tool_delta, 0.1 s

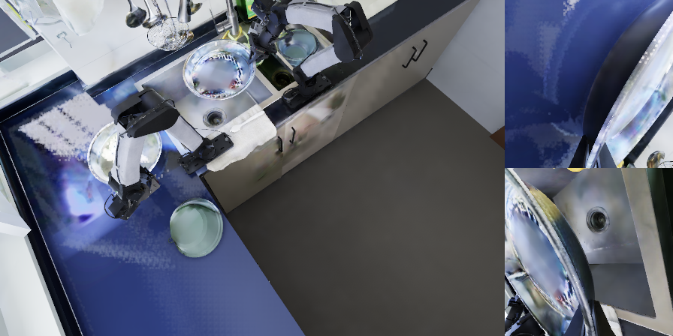R -61 896 795, -56 81 -17, 80 58 16, 8. L -449 977 381, -33 74 58, -54 -65 53, 8. Camera 1006, -6 93 37, 100 6 0

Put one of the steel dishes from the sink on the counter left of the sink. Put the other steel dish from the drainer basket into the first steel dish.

R500500500500500500492 L494487509504499498492
